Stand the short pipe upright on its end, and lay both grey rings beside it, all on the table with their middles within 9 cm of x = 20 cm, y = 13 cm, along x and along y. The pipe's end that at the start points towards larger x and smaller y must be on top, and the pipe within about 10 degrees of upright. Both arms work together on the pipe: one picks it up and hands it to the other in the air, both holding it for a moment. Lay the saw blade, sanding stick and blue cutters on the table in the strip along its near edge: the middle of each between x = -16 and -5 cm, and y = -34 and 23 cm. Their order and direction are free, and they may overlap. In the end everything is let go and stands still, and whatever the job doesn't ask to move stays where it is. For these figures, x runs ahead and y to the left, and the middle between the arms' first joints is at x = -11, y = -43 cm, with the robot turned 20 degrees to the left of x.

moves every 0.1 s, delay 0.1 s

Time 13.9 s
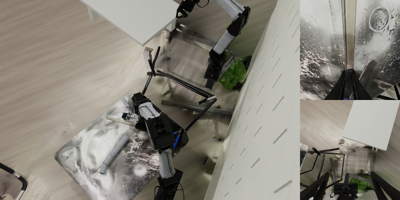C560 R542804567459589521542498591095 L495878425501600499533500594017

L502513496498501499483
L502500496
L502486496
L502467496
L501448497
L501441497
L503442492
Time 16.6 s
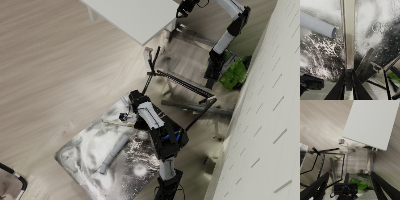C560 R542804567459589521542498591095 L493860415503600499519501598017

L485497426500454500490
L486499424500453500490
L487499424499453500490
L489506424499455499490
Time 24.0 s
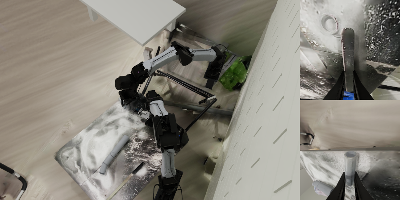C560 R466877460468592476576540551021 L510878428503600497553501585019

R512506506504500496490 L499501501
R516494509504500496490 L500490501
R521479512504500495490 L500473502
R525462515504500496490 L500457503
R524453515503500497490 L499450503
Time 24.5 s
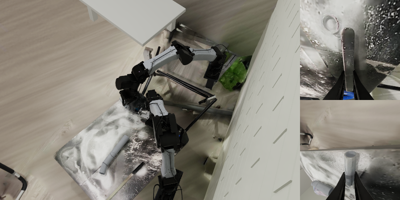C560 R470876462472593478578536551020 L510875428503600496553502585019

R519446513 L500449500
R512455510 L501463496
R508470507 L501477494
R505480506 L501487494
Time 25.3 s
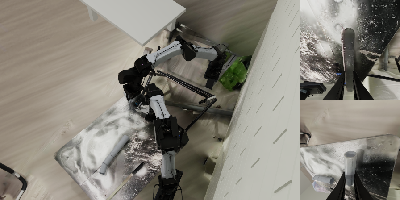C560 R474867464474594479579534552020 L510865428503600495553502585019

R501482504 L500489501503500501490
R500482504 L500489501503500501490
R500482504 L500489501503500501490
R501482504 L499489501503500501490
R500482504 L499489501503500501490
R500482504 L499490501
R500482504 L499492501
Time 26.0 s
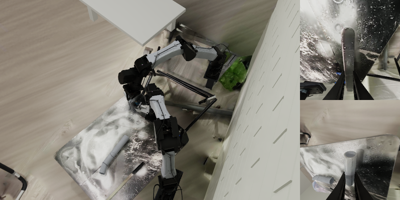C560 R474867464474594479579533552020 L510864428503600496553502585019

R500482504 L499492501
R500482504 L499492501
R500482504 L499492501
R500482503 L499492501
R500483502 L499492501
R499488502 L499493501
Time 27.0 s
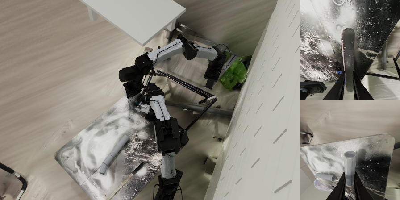C560 R474863464472594479578535552020 L510862428502600498553501585019

R499498501 L499499502
R499498501 L499499502
R499497502 L499499502
R499498501 L499499502
R499498501 L499499502
R499498501
R499498501
R499498501
R499498501
R499498501
R499498501 L501500492500509500490
R499498501 L502500484500518500490
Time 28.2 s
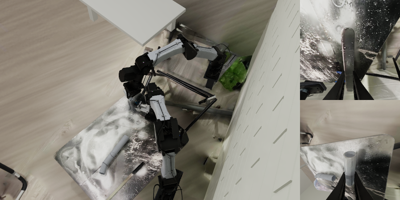C560 R474863464472594479578535552020 L509862429502600498554501584019

R499498500 L503501471500533500490
R499498500 L503502462499544500490
R500498500 L504504458500553500490
R500498500 L503504457500558500490
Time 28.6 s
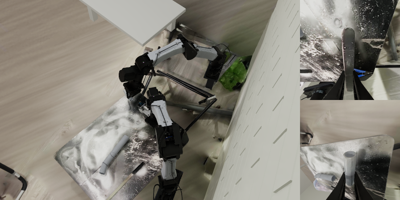C560 R474863464472594479578535552020 L512861419501600497576501565019

R500498500 L502505456500560500490
L502505457500561500490
L502506458500562499490
L503506457499563499490
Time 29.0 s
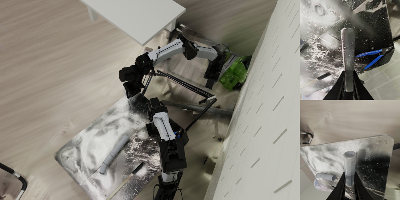C560 R474862464472594479578535552020 L514860404499600498599501514019

L503509456499563499490
L505513453498563499490
L505525459497554499490
L505536466497546499490
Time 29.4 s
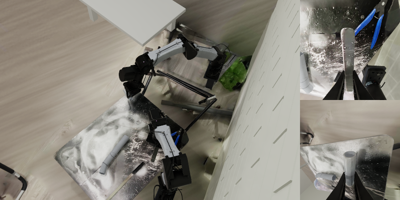C560 R474862465472594479578535552020 L515862387496600501587504451019

R499500496503496507490 L504538481497530498490
R497499493506491514490 L502535494499518498490
R494494487511485525490 L500527505502509499490
R487486478513479535490 L500525506502505499490
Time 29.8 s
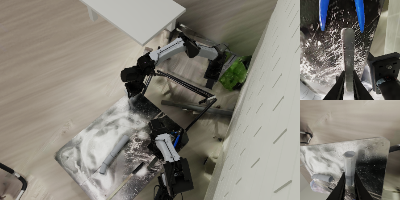C560 R477864466467593483572536559020 L515872381496600497573501431019

R482481473515476542490 L501523503502502498490
R476478472515475545490 L502521502
R472476473515475547490 L502516501501500498520
R471475474515475549490 L503511501500500498520
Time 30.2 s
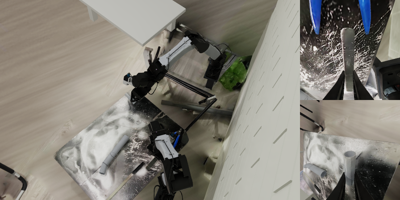C560 R477863458442579483538545581020 L515876382495600499571503430020

R473472474515475549490 L503508500500500498518
R475468472515474550490 L503508498
R477463469515473551490 L504491497499500497500
R479461468514473551490 L504475497498500497500
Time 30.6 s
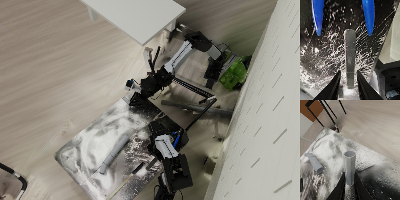C560 R473861453421555474496538592019 L515876382495600500571504430038

R483465468515473550490 L497452505502497496500
R487476467515472548490 L489437512505493495500
R493491471515475540490 L476442522510486491500
R497498475514478534490 L469454530513481486500
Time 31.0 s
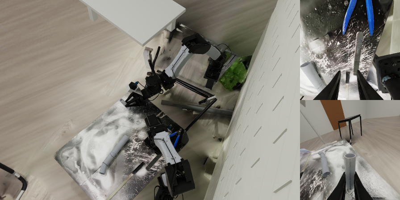C560 R469850444412522457460516590019 L508857389493599510576512437038

R499498483509485523490 L464466539517479483500
R500498490504490515481 L464470549520479482500
R500501493501494509481 L463467557525479483506
R500507494500495505481 L460463563528478484506
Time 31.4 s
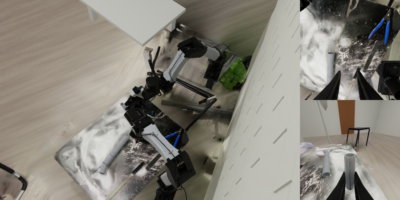C560 R469847440414509449449501586020 L493845400499597525591511460040

R499511496500496502490 L456462565530476484505
R499514496500497501490 L454461567530474484500
R499515497 L459470565528477485500
R499515497 L465479563525480486500
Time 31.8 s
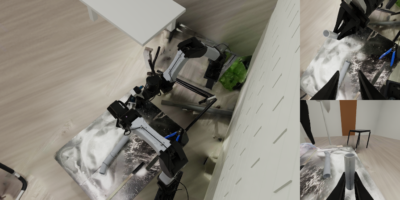C560 R469846440415508448448499585020 L477833417498588548599510487045

R499515497 L479496551519487489500
R499515498 L488507541513492492500
R499515497 L496507528509497495500
R499514498 L500506520507499496500
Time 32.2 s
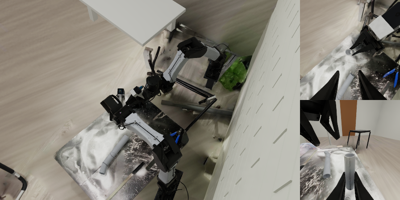C560 R469847440415508448448499585020 L471832427495581558600506500045

R499512498 L502507514505500496500
R499511498 L502507511504501495500
R499511498 L503508510504501495500
R498512498 L503508510504501496500
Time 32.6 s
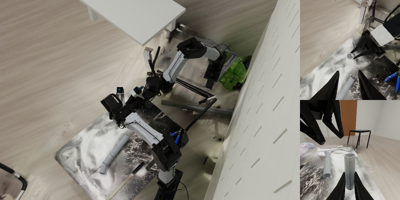C560 R469847440415507448448499585020 L470832429495581559600506501045

R499512498 L503508510503501496500
R499510499 L503508509503502496500
R498505499 L503507509503502496500
R498503499 L503507509503502496500
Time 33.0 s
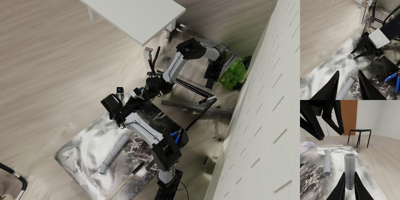C560 R469849439415508447447499585020 L470832429495580559600505501045

R498503499 L503507509503502496500
R499504499 L503507509503502496500
R499504499 L503507509503502496500
R499503499 L503506508503501496500
R499503499 L502505506502501497500
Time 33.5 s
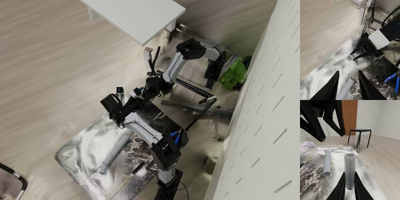C560 R469849439416508447447499585020 L471833430497580560600503500045

R499503499 L502502503
R499503499 L501500502
R499503499
R498503500
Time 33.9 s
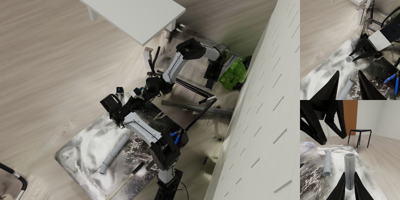C560 R469849439416508447447499585020 L471833431498579561600502500045

R498501499
R499498499
R499496499
R499496499
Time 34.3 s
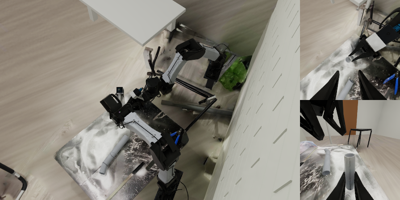C560 R469851439416508447446499584020 L471833431499579561600502500045

R499496499 L500508505
R499496499 L500515510
R499496499 L500521514
R499497499 L499523515
R500498500 L496520515
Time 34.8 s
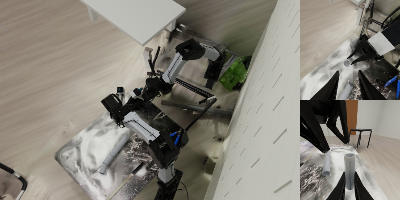C560 R469850439416508447446499584020 L472839434501579561600500499045

L495517514501498502500
L494513512501498503500
L495511509500498503500
L494508506500498503500
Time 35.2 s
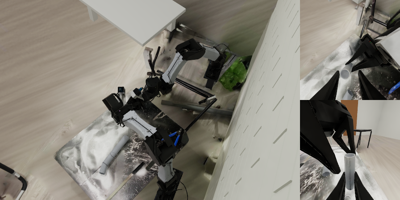C560 R469850439416507446446499584020 L472844438502579562600499498045

L494506504499498503500
L494504501499498503500
L495503500499498503500
L495503499499498502460
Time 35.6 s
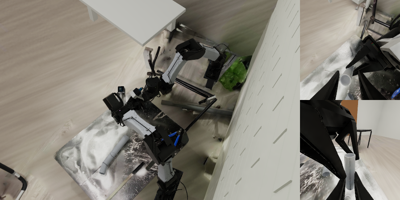C560 R469850439416507446446499584020 L472845440501578563600500499045

L496503498498498502460
L497502498498498502474
L498502499498499502477
L498502499498499502477
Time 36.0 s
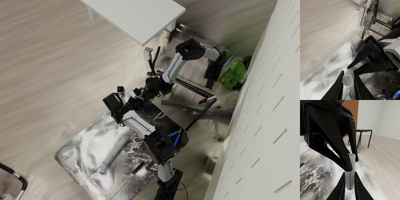C560 R469850439416507446446499584020 L471845440500578563600500500023

L498502499498499502477
L498502499
L498502499
L498502499
L498502499
L499502499
L499502499
L499502499
L499501499
L499501499
L499501499
L499501499
L499501499
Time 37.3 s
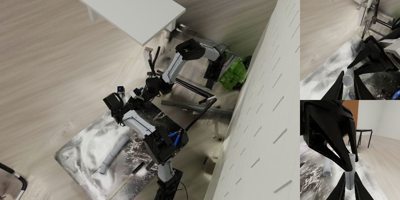C560 R469850439416508446445499584020 L471845440499578562600500501023

L499501499
R500499500499500499531 L499501499
R500499500499500499531 L498501499
R500499499500500500525 L498501499500500501479
R501499498 L498499499502501499480
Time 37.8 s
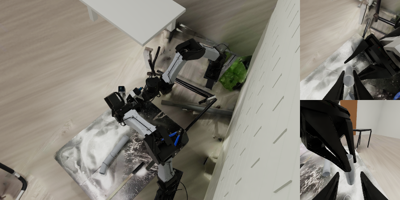C560 R469850440416508447447502585049 L471846439496580560600504501020

R501499498 L500498499502501497480
R501499498 L501498500503501497480
R513498505 L490498490502497496490
R525498513 L478499480502493496490
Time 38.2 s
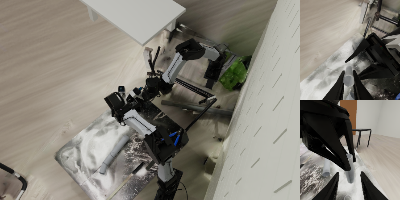C560 R469850440416508447447502585049 L471846439496580560600505501020

R542494527503499500500 L460499464501487496490
R551478534502500501500 L448500452500483495490
R554461540502501498500 L443499446500482496490
R552453544504502495500 L443498445500482496490
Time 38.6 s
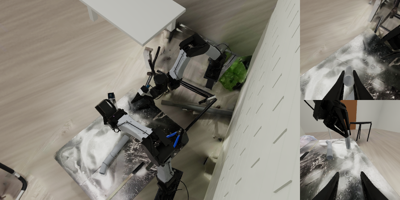C560 R485854451417519448447501585049 L454848426486582556598504519020

R550458549507504489500 L443497447500482496490
R550472553510505483500 L442496449501482496490
R552490555513506477500 L441495450501481497490
R555504556516505472500 L441495449501481497490
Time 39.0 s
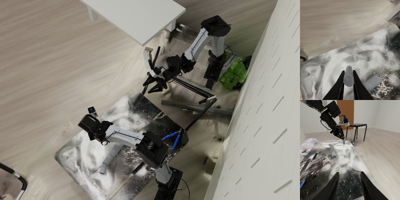C560 R499834467415524453452503588049 L435849407476584548591503540020

R559513556518505468500 L441496449501481497490
R562517558519505466500 L440496448501481497490
R563517557519505466500 L444505450501481497490
R562511556518504467500 L448514453502482497490
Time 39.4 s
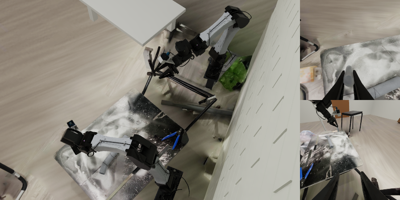C560 R514829484420548464459502591049 L414850390466586539581505558020

R556509548515503471500 L466526467503487497490
R551510540513501474500 L479532481504491497490
R538515524510499480500 L489519494505495499490
R527515512507497486500 L493507499506497500490
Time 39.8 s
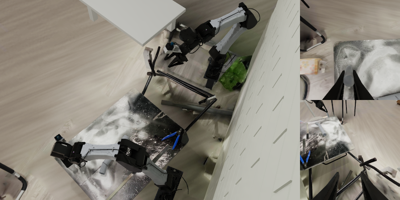C560 R524827497428565474466500594049 L406860381465588533575504566020

R517511503505496491500 L495498501506498501490
R511504500503495495500 L496496502506498501490
R507500499502495498500 L498497502506499500490
R505497498501496499500 L499497501506499499490
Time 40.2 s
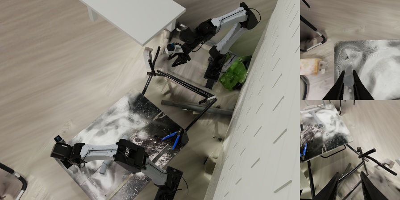C560 R528831499435573478466499594049 L405862381464587533574505567020

R504496498501496499500 L499496501506499499490
R504496498501496500500 L500496501506499499490
R504496498501496500500 L500496502506499499490
R503496498501496500500 L500496502506499499490
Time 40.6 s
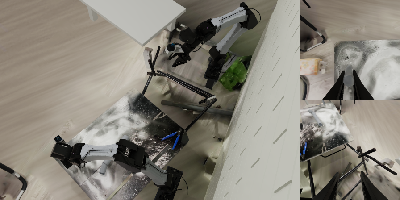C560 R529831499435573478466498594049 L405862381464587533574505567020

R503496498501496500500 L500496502506499499490
R503496498501496500500 L500496501506499499490
R503496498501496500500 L500496501506499499490
R503496498501496500500 L500496502505499499490
R503496498500497500500 L500497502505499499490
R503498498 L500497502505499499490
R502499499 L500496502505499499490
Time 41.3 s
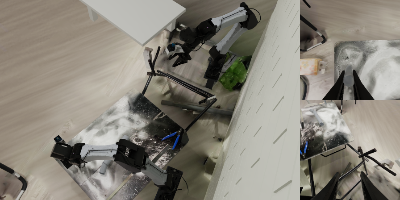C560 R529831499436573477464498593049 L405861381464587533574505567020

L500497502505500499490
L500497502505500499490
L500497502505500499490
L500496502505500499490
L500496502505500499490
L500497502505499499490
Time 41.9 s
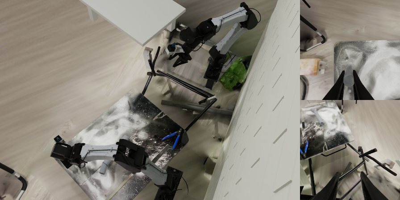C560 R529830499436573476463498593049 L405861381464587534574505567020

L500497501504499499490
L500497501504499499490
L500497501504500499490
L500501501504500500490
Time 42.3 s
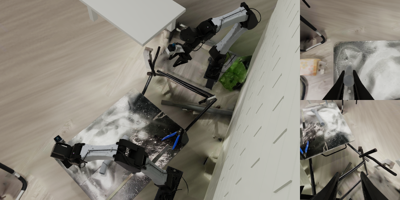C560 R529830499436573476463498593049 L405861381464587534574504567020

L500505501504500500490
L500509501505500500490
L499510501505500500490
L498509501505500501490
L498510501505499501490
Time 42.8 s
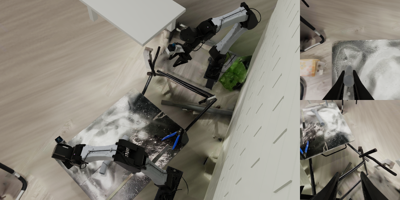C560 R529830499436573476463498593049 L406864382464586535574504567020

L498512501505499501490
L500514500504499500490
L502514499503500498490
L505515498502500496490
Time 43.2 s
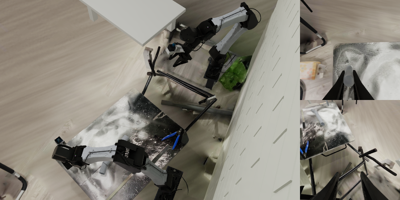C560 R529830499436573476463498593049 L404864382459583537574506567020

L507515498501500495532
L507515498501500495532
L507514498501499495527
L504509498502499496500
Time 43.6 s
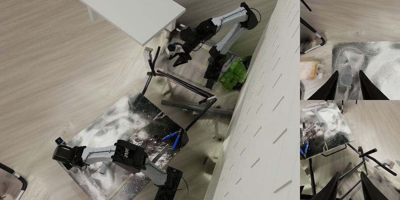C560 R529830499436573476463498593049 L405867382461584537574504567050

L502504499
L502503499
L502503499
L506489494
L510475490
L516451484
L519426480
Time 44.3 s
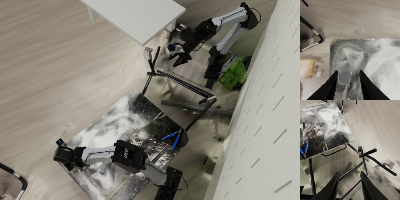C560 R529830499436573476463498593049 L407867380465587536573501569050

L534426498499503501500
L549439517496507499500
L567472535492509494500
L576498545489510489500
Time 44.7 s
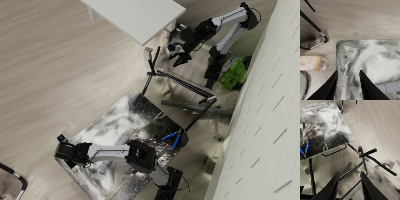C560 R529830499436573476463498593049 L417846383463586535576506565050

L578513542487508487500
L573511537486505488500
L568505535486503491496
L566501535486503492500
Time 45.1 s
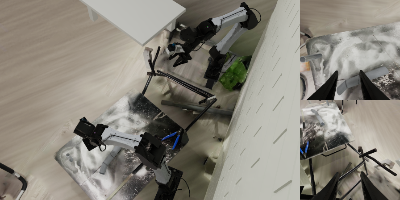C560 R529830499436573476463498593049 L441852401479594527585504553050

L566501535486502492500
L566503533486502492500
L565502534486501492500
L562504535486501492500
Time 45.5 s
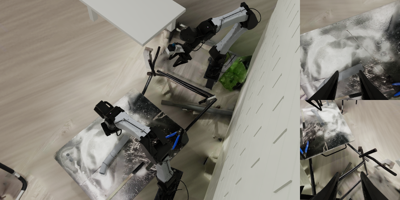C560 R529830499436573476463498593049 L463854416488598516590504543047

L561507536485500491500
L562509534484500491500
L551516524486499492495
L540522515488498493495
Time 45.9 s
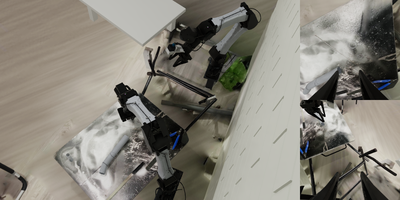C560 R529830499436573476463498593049 L483858433496600506594502534045

L522524501491496495500
L507522496494495497500
L501512495497496499500
L500507495498497499500
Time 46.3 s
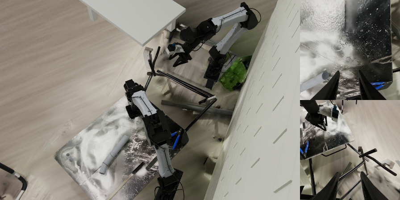C560 R529830499436573476463498593049 L488864435500600499594501535043

L500504496498498499500
L500503495498498499500
L501503495497498499500
L501503494497498499500
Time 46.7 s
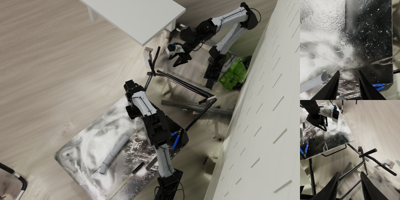C560 R529830499436573476463498593049 L488865435499600500593501535043

L501503494497498499500
L500503494497498499500
L501503494497498499500
L501503494497498499500
L501503494497498499500
L500503494497498499500
L500503494497498499500
L500511494497498499500
L500519495497498499500
L500526495498498499500
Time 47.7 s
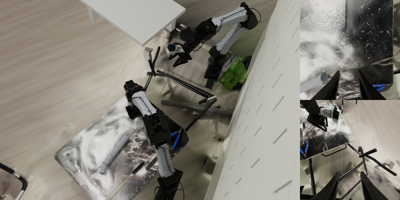C560 R529830499436573476463498593049 L488867435500600499593501536043

L499529497
L498525499
L497522501
L497519501
